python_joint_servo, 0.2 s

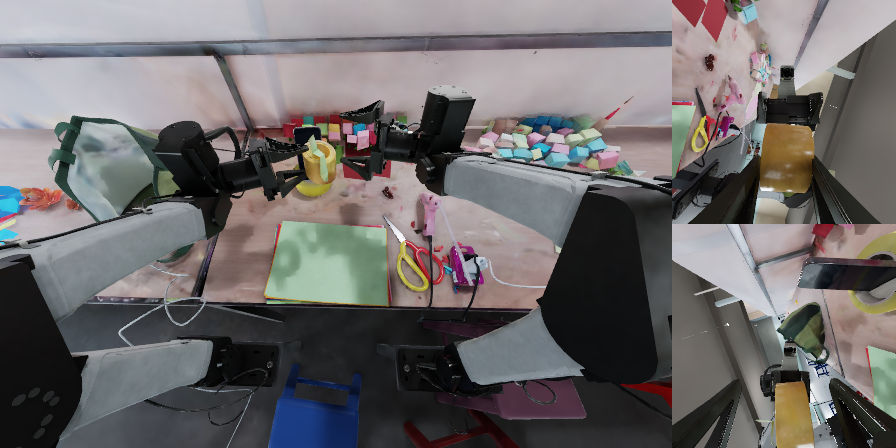R joints 10 102 64 22 -62 91, 421 -10 245, 30 94 -13, -29 -4 -96, 92. L joints 0 87 42 38 69 -102, 354 70 251, 34 -94 -4, 30 7 95, 48. Camera 56 -1 556, 47 2 -88, 2 -100 -1
right.servo_j([0.168, 1.774, 1.114, 0.379, -1.077, 1.588])
right.gripper.move(0.092)
left.servo_j([-0.006, 1.520, 0.742, 0.665, 1.208, -1.781])
left.gripper.move(0.048)

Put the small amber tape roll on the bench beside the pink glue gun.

left.servo_j([-0.018, 1.499, 0.741, 0.672, 1.222, -1.778])
left.gripper.move(0.005)
